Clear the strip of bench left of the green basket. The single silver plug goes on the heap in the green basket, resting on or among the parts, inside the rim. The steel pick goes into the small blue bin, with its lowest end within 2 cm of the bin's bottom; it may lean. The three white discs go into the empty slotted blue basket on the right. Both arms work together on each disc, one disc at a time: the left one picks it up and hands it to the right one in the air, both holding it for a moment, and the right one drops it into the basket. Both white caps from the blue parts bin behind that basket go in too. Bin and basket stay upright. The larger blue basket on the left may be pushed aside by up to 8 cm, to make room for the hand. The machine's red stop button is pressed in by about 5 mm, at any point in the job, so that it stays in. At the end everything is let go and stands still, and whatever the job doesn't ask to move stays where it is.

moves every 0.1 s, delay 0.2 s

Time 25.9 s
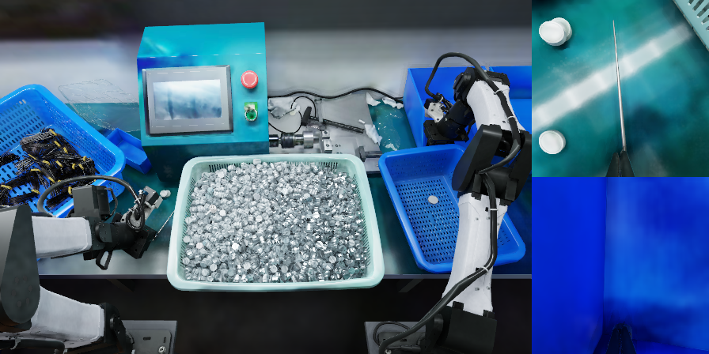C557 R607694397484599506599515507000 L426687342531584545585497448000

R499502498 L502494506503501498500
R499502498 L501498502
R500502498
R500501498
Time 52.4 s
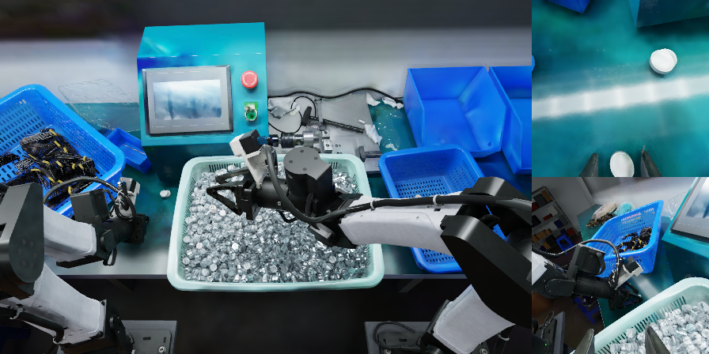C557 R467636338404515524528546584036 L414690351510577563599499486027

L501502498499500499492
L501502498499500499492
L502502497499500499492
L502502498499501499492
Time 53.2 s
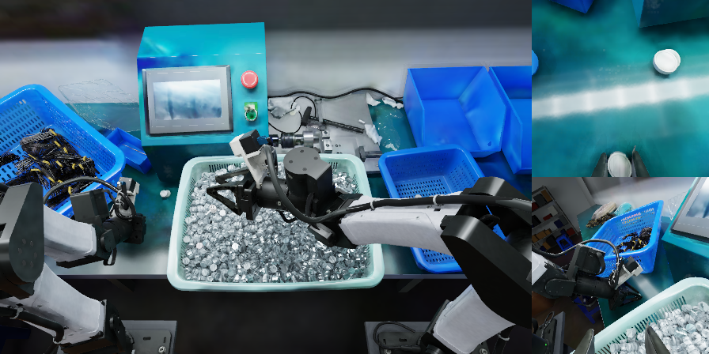C557 R467636338404515524528546584036 L413690351509577563599499487017

L502474500
L500466508504501500500
L497467517508501501500
L495468526512501502500
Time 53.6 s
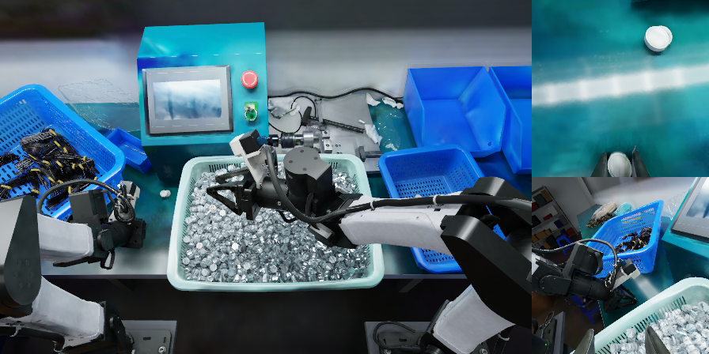C557 R467636338404515524528546584036 L415690343512584553599494487017

L494470529513501503500
L495473526512501502500
L495473526512501502500
L495473526512501502500
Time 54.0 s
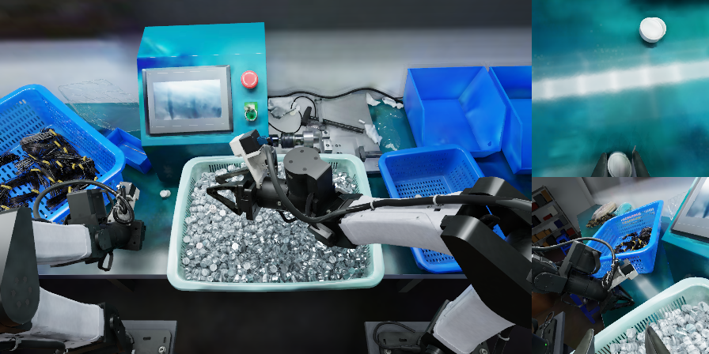C557 R467636338404515524528546584036 L415689343512584553599494487017

L496477522510501502500
L498486513506501501500
L500494506
L500498503
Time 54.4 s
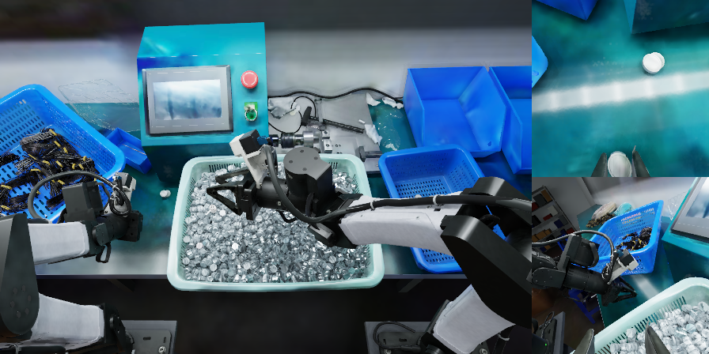C557 R467636338404515524528546584036 L414683349510579561599497486017

L500498502
hold
hold
hold
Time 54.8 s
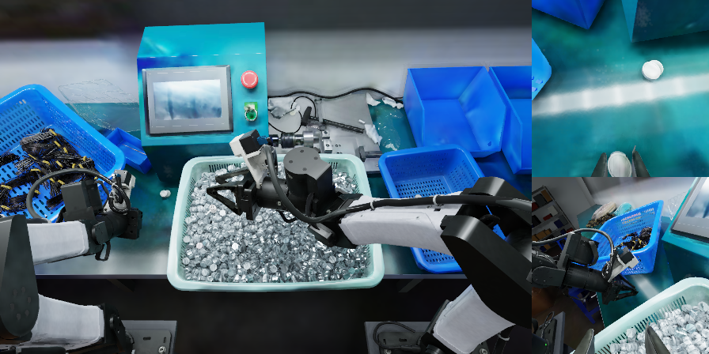C557 R467636338404515524528546584036 L414682350511578561599497486017

hold
L501493500499500499500
L503485499498499497500
L514467500493498487500
L525454501488497478500
L539439504485496468500
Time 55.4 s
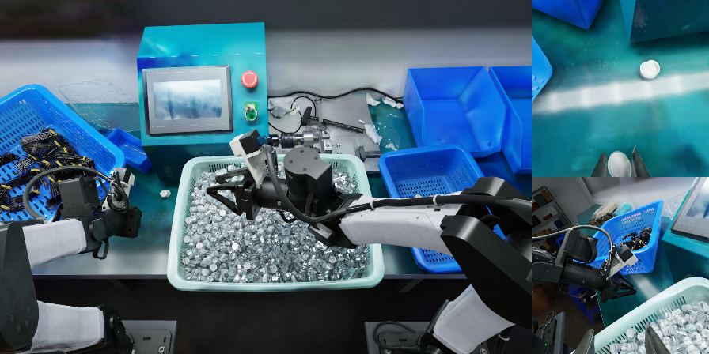C557 R467636338404515524528546584036 L416679348514582556599493487017

L550432505482494461500
L558432503480493457500
L562434502478492454500
L564442497474493453500
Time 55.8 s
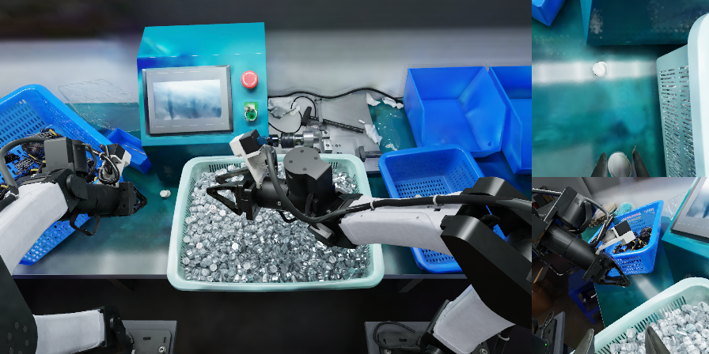C557 R467636338404515524528546584036 L428658348540582540591458495017

L565447494472493453500
L562458491475494459500
L558468487477494465500
L544484486481496475500
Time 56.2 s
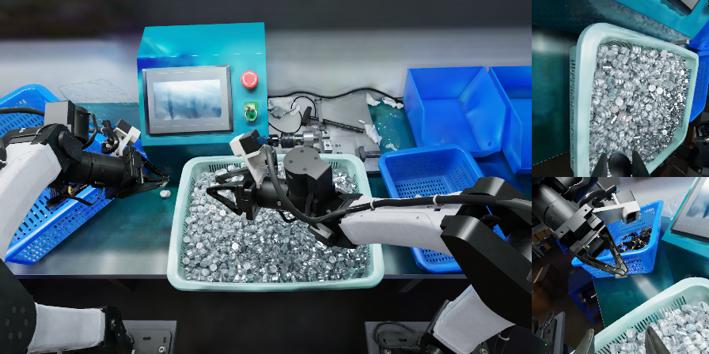C557 R467636338404515524528546584036 L448641347571565527564424512017

L531494484485496484500
L517504484487497491500
L509509487488498495500
L504511491490498497500
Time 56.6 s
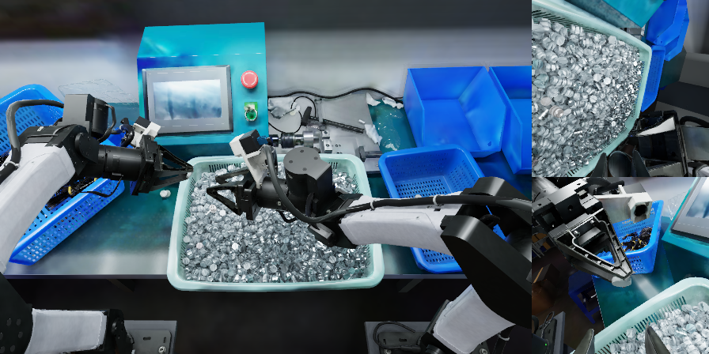C557 R467636338404515524528546584036 L460635345582552523548415520017

L503512492492499498500
L502512492493500498500
L502512491494500498500
L502509493495500499500
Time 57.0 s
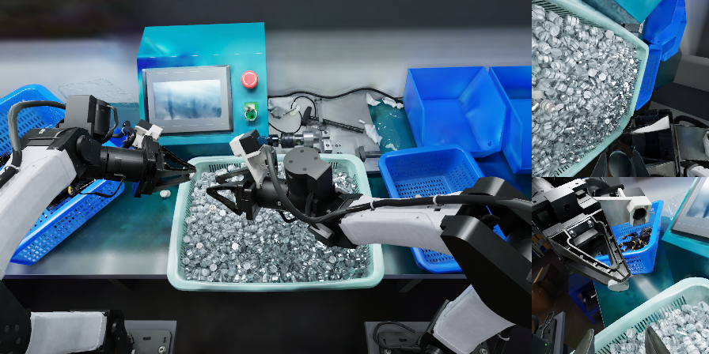C557 R467636338404515524528546584036 L460636345583552523547415524017

L501506496497500499500
L501502499
hold
hold
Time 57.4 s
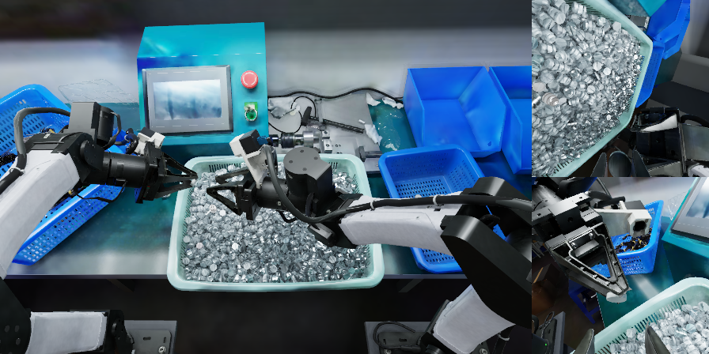C557 R467636338404515524528546584036 L461638343583551521545415527017

hold
R494501501
R487502502
R480504504
R474505509
R477506511
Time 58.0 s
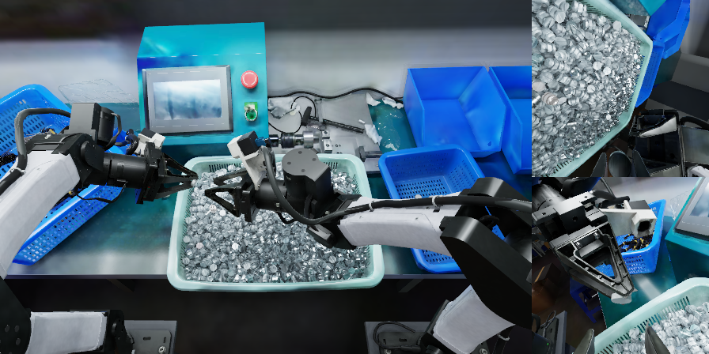C557 R465636336404515522527545585036 L461638343583551521545415527017

R481504511
R488502510
R492502509
R494502507
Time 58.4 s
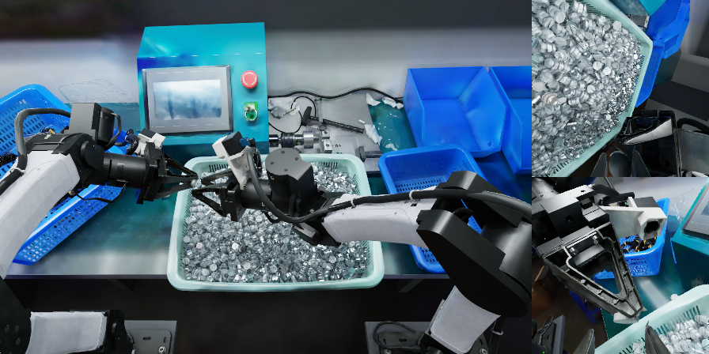C557 R459637338404515522527545585036 L461638343583551521545415527017

R494502507
R494502506500501501495
R494502506500501501495
R496503505499501500492
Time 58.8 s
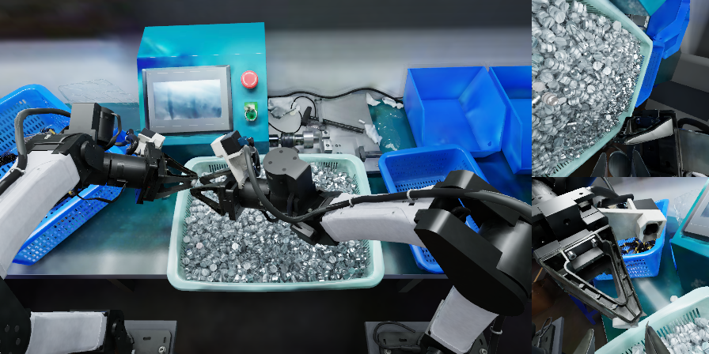C557 R459637338404515523527545585034 L461638343583551521545415527017

R498501503499501500492
R499499502500500500492
R500500500500500500492
R500501500500500500492
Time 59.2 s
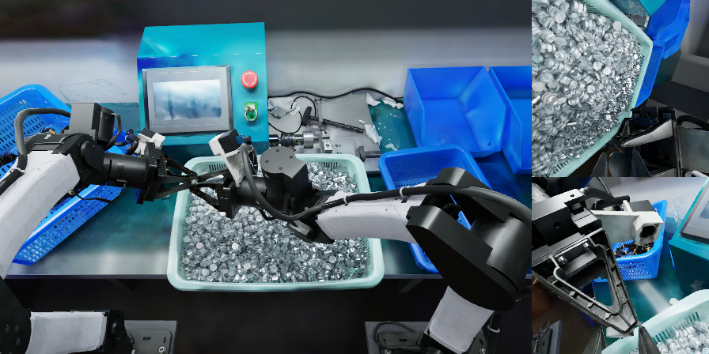C557 R458637340404514524528546585023 L461638343583551521545415527017

R500501499500500500492
R500501499500499500495
R500501499500499500495
R500501499500499500506
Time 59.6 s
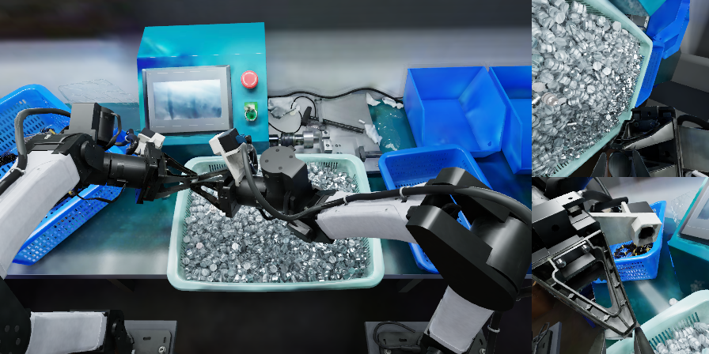C557 R458637340404514524528546584019 L461638343583551521545415527017

hold
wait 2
L499500500500500500516
L499499499500500500516
L498499499500500500509
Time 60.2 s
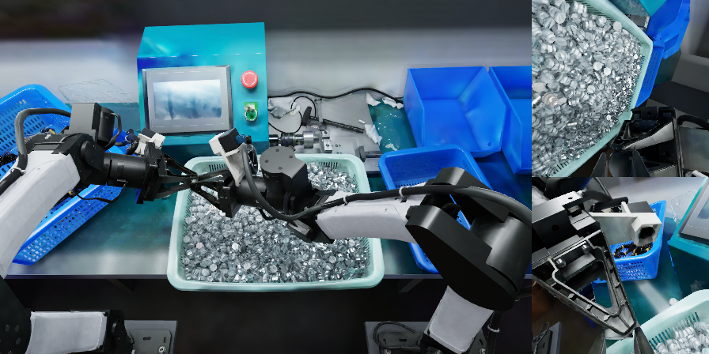C557 R458637340404514524528546584019 L461638343583551521545415527023

L498498499
R508498498 L492495498
R515498496 L487491498
R536498492499502497500 L472489504507500506500
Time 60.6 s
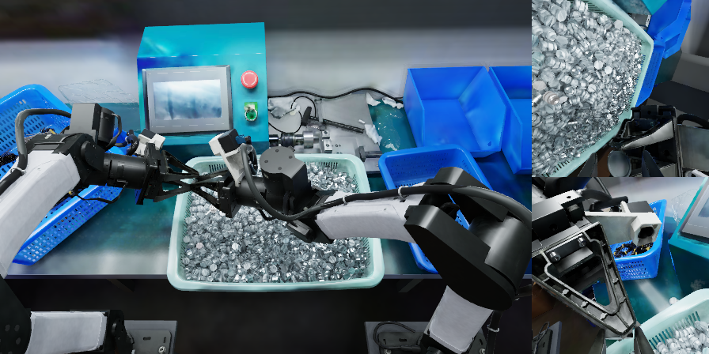C557 R458637340404514524528546584019 L461638341583552519546416530032

R556496491498504494500 L461487511513500511500
R574496496496507490500 L457500522523501521505
R581500499494509486500 L457516528528502530505
R585509501493510484500 L457535534529501538500
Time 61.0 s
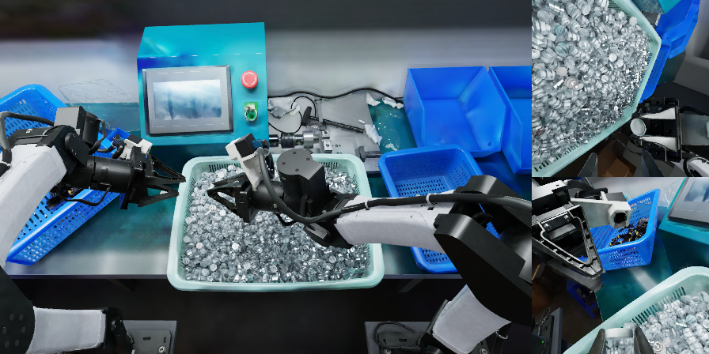C557 R473639338406524526535548581019 L451638341580556521550418528034

R584511501494510484500 L456549534527498543500
R583513501494509484500 L456561531524495546500
R582515501494508483500 L457565531523494547500
R581515501495507483500 L459564529522493546500
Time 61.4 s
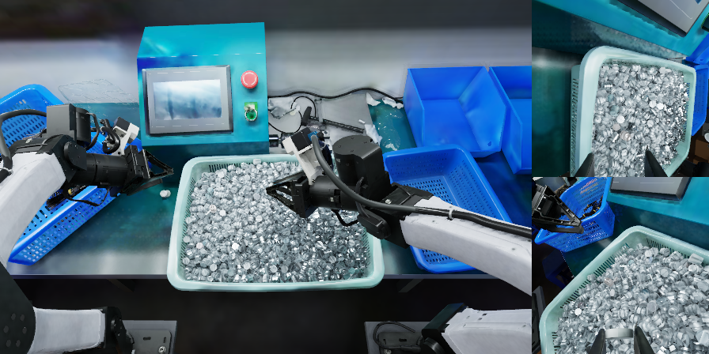C557 R503644340419547534556549567019 L440651355556571544578438502036

R579512503497506483500 L460564528520492545500
R577505507499505484500 L464561520514492540500
R576501510501504484500 L467556513509492534500
R576504510500503483500 L472539508505492525500
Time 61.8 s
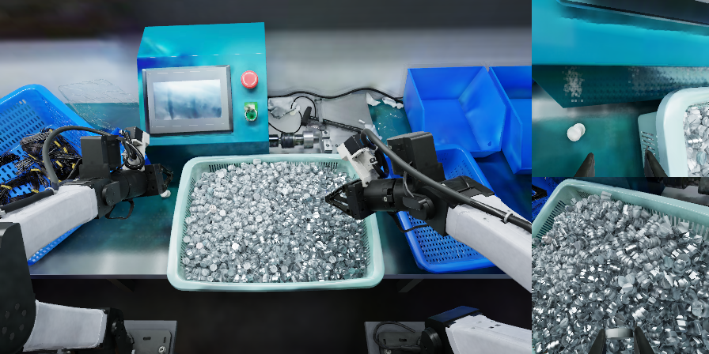C557 R533654340436569534574545550019 L432669366525571566596475491036

R577511509498503481500 L478526504502494517500
R578522508496504479500 L484512502501495511500
R579529507494505477500 L488503502501496508500
R573542504491506475500 L491499502501497506500
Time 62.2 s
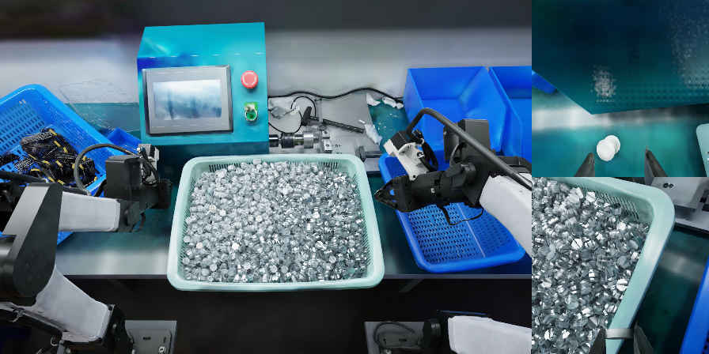C557 R560658343452580534585534539019 L428679368509571570600493494036

R568550501488507474500 L492498502501497504500
R556551499489507476500 L493498502501497504500
R547550495488507479500 L493498502501497503500
R534543490490506485500 L495498502501498503500
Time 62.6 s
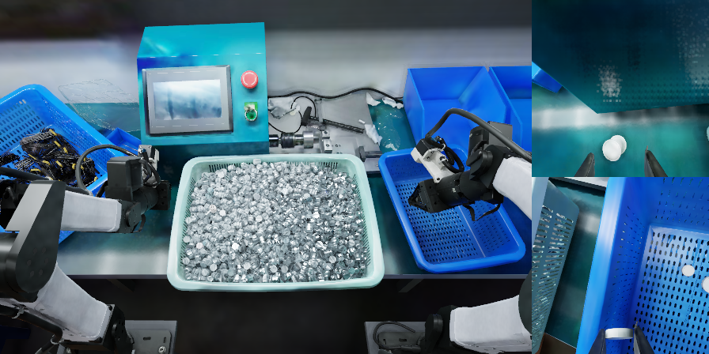C557 R582673347474592530594517530019 L427680368507571570600495495036

R524541485490505489500 L497498502
R516532485492504492500 L498498502
R510527485493503495500 L499498502
R506518485494502497500
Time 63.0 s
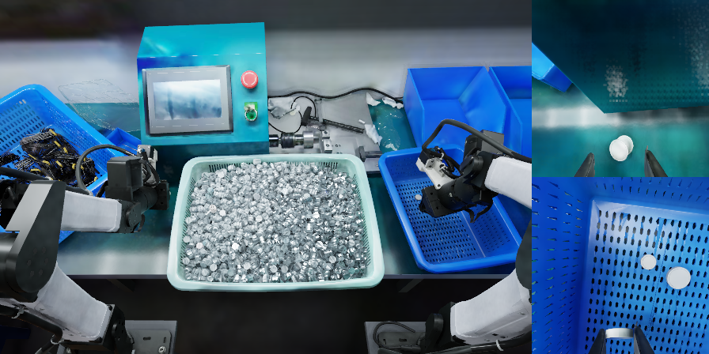C557 R591684348487596526596506526019 L425680368504571570600498496036

R504512486495502498500 L500499501
R503508487496502499515 L500499501
R502507487496502499515
R502507487496502499509
